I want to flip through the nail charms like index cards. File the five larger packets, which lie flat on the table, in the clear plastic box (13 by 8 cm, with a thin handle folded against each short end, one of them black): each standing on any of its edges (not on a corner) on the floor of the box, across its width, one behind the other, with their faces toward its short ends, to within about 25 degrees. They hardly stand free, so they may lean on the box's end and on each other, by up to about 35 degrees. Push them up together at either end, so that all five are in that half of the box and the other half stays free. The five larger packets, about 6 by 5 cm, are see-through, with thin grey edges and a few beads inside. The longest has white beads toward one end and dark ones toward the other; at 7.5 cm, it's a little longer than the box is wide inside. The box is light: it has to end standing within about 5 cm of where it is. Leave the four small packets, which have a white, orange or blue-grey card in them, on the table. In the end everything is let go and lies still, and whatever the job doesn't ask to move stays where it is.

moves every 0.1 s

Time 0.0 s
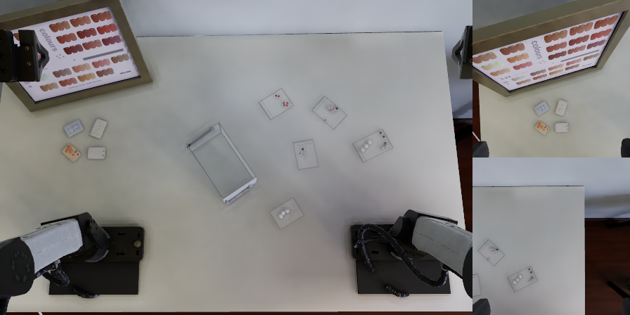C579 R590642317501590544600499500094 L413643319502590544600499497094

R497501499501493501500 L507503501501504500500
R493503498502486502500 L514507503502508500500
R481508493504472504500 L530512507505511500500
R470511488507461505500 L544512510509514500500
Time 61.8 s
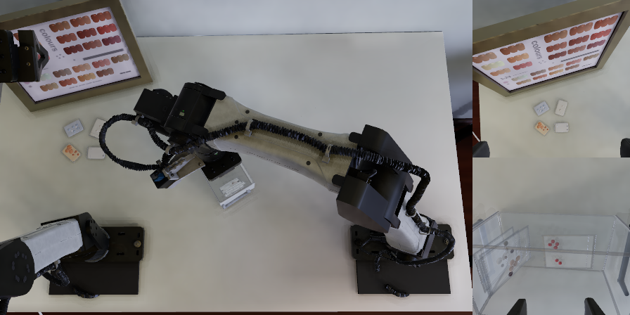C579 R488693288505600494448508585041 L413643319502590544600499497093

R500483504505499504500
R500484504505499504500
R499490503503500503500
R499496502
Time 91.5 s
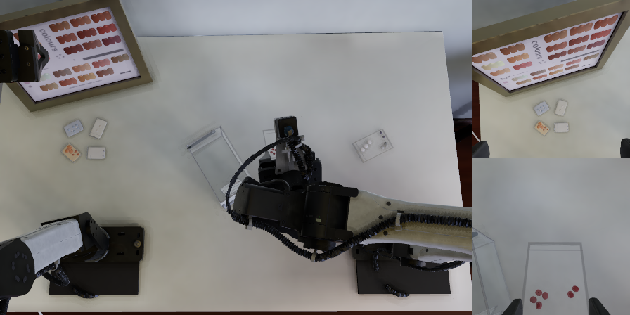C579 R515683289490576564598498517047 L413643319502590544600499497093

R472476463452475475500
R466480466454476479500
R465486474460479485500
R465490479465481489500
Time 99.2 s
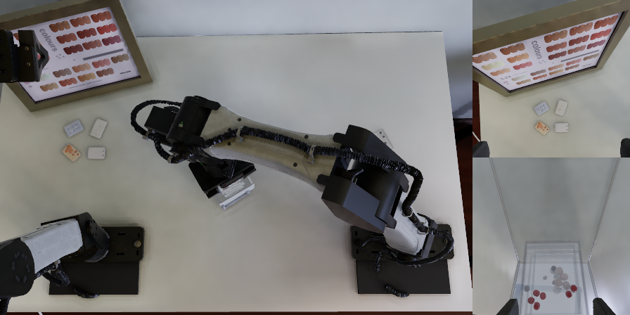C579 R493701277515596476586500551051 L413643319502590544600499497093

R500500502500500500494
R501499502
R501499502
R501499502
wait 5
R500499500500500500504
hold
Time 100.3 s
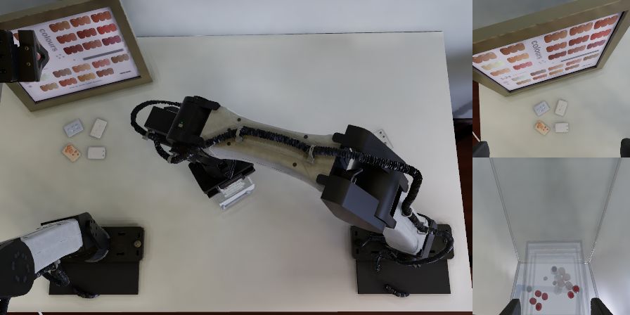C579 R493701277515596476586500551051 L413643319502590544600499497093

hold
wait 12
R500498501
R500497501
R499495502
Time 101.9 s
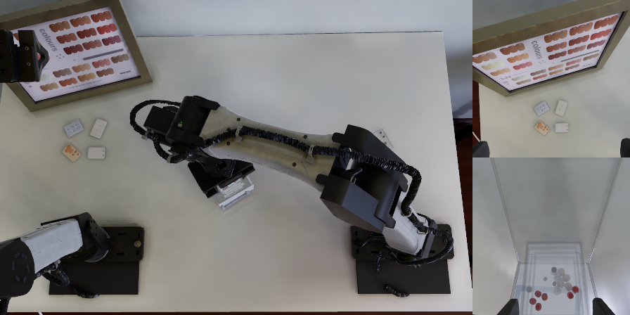C579 R493701277514596476586500551052 L413643319502590544600499497093

R500494503
R501494503
R503496502
R504499501499500497500
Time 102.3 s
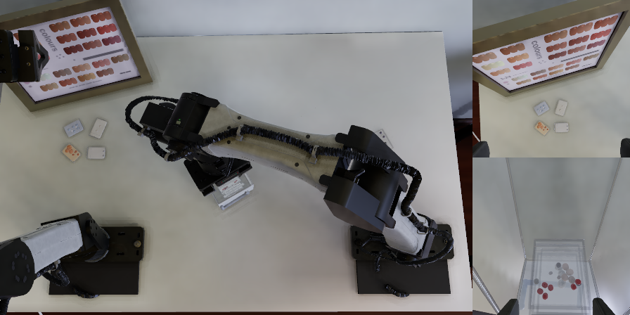C579 R491698278512597477586501551052 L413643319502590544600499497093

R505501501499500497500
R506503501499500497500
R506504501499500496500
R506504501499500497500
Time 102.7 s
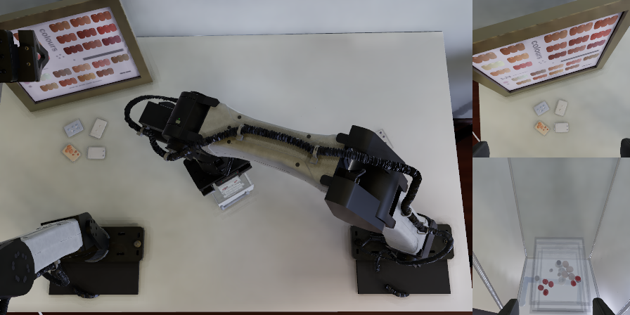C579 R491697278512597477586501551052 L413643319502590544600499497093

R506504501499500497500
R505504501499500497500
R505504501
R504503501
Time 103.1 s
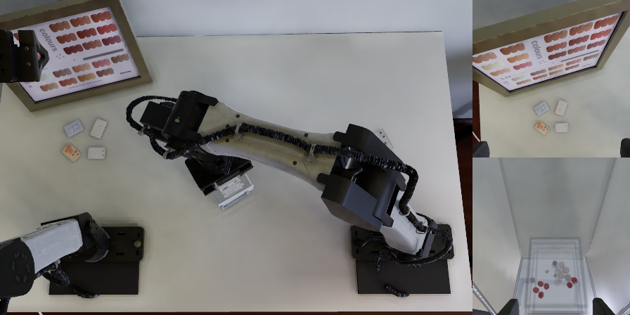C579 R492698278514596476586500551052 L413643319502590544600499497093

R502501501
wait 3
R497497502500500501500
R494494505501500502500
R492486507502500503500
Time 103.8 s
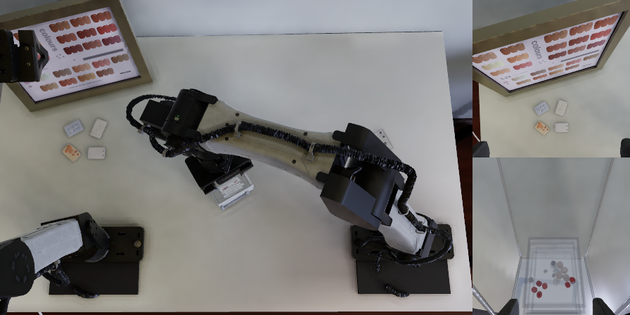C579 R492697279514596476586500551052 L413643319502590544600499497093

R491479508504500504500
R499471507508504504500
R507466507512508503500
R527470511517523500500
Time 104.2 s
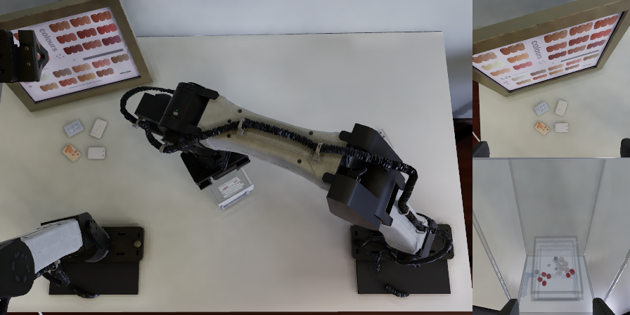C579 R491693280512597480588499548052 L413643319502590544600499497093

R544471515521537499500
R559481521523548499510
R561491531526554501510
R563500533526553501511
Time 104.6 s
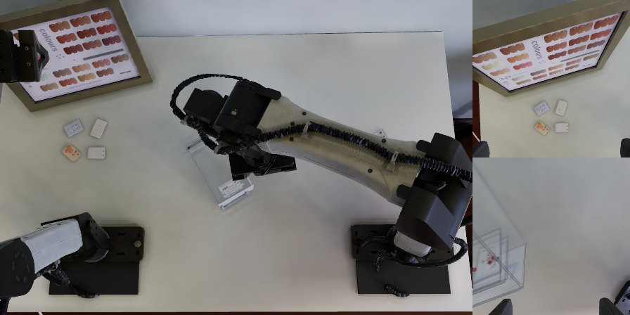C579 R513688284515598491599486508063 L413643319502590544600499497093

R564504532526551501507
R565507531525548502510
R567508531526547502506
R566510531526546501508
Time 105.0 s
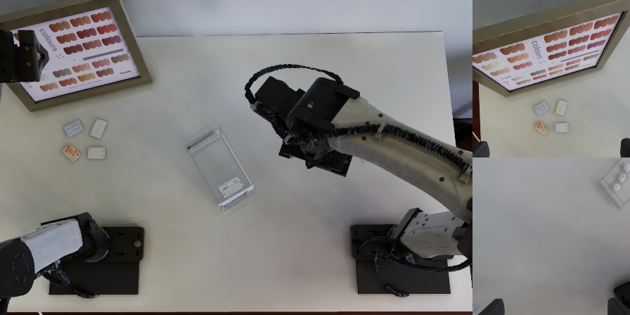C579 R538692289518598500589483458075 L413643319502590544600499497093

R565512530525545500505
R558514528524542499500
R552515525522539499500
R538514522520532499500
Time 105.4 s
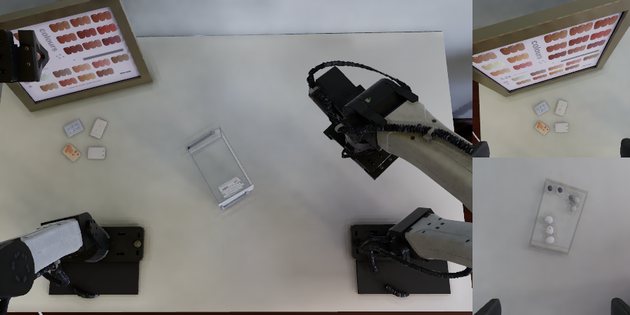C579 R559698293524597503563487423078 L413643319502590544600499497093

R529513519519527499500
R517510516516520499500
R510508514514515499500
R504503514513509500500
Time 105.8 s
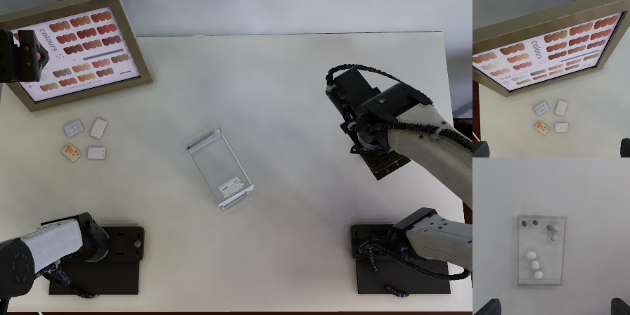C579 R565702294527596505547491412078 L413643319502590544600499497093

R502500513511506500500
R501499512510504500500
R501498511509503500500
R501498511509503500500
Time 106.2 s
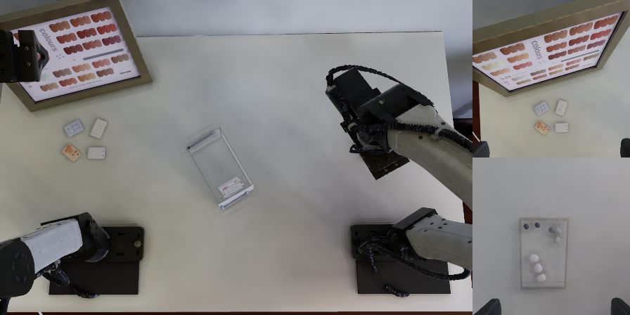C579 R565702295527596506546493411078 L413643319502590544600499497093

R502498510509503499500
R501497508508502500500
R501497506505501500500
R500498504503501500500
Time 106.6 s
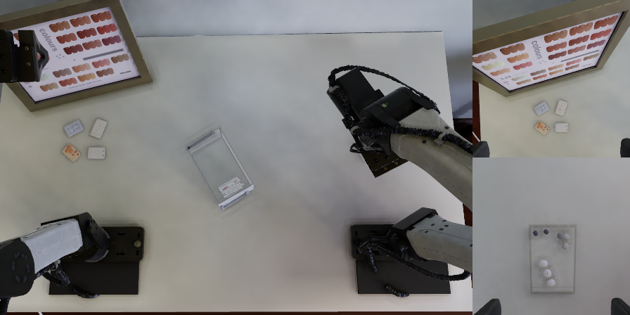C579 R565702297528595512544499410078 L413643319502590544600499497093

hold
hold
hold
hold
R503507502500499500500
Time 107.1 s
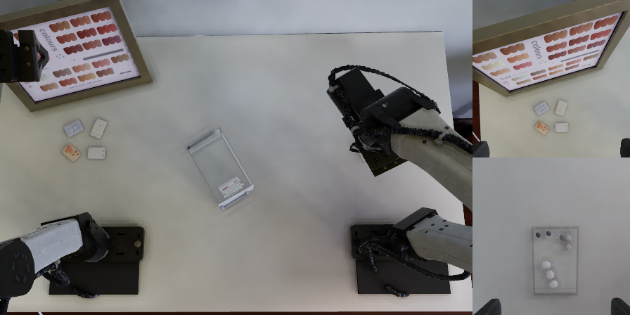C579 R565702298528595513543500410078 L413643319502590544600499497093

R506514504
R507522506501499501500
R505527508
R503527507500497501500
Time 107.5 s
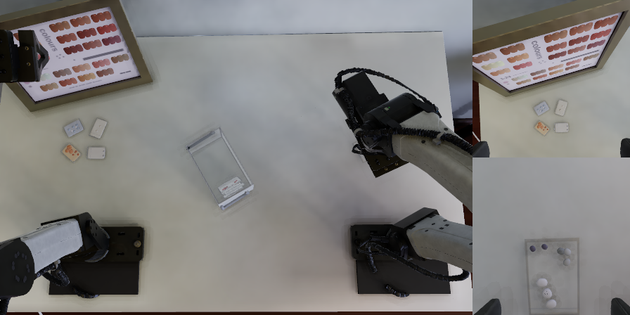C579 R568708298528595513541501409078 L413643319502590544600499497093

R501525505499497500500
R500519503499497500500
R500516501499497500500
R500510500499497500500
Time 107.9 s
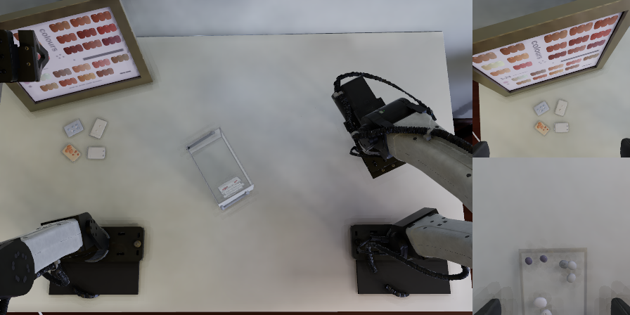C579 R568713298527595513542501409078 L413643319502590544600499497093

R501507500498497500500
R500504500498498499500
R501504500498498499500
R501504499498498499500
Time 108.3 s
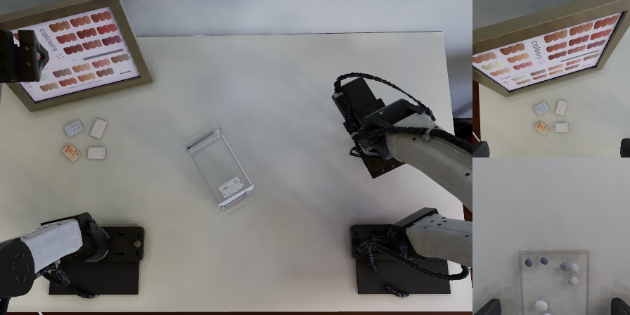C579 R568714299527595514542501409078 L413643319502590544600499497093

R500503499498498499500
R501503499
R501502499
R501502499
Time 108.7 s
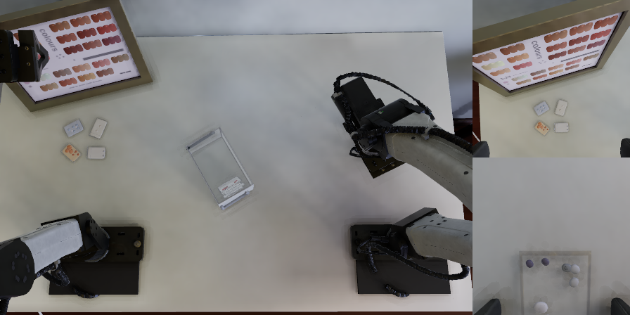C579 R568714299527595514543500410078 L413643319502590544600499497093

R500502499
R500502499
R500502499
R500502498
R500502499
R500502498
R500502498
R500502498499500500461
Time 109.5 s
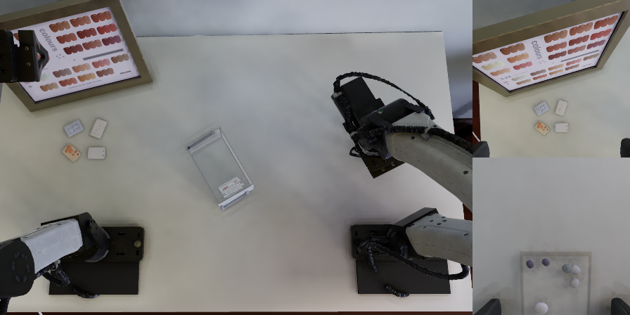C579 R569714299528595514544500410070 L413643319502590544600499497093

R500502498499500500461
R500502498499500501478
R499502497498500501493
R499502497498500501493
R499502497498500501493
R499502497
R499502497
R498497500500500502490
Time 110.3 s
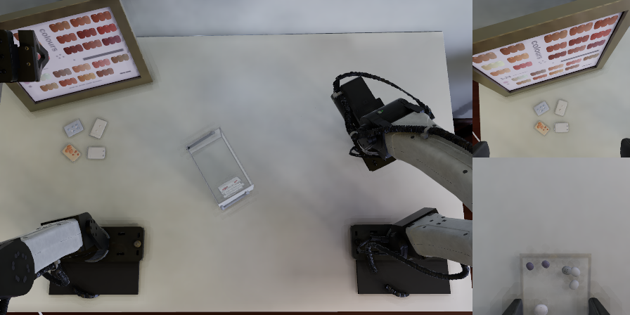C579 R569714299528595514544500410047 L413643319502590544600499497093

R497491503501500502490
R497480507502498503490
R498469510503496503490
R500463513501487502504
